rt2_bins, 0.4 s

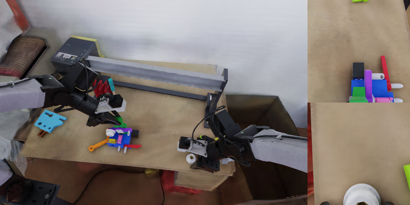R 198 -140 15, -2 48 -88, 100 1 -2, 53. L 253 138 108, 4 -71 -70, -100 -4 -2, 14. Camera -49 -39 673, 57 10 -81, 17 -99 0

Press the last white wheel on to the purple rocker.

0 130 120 147 129 126 129 105 128 128 128 128 128 128 255
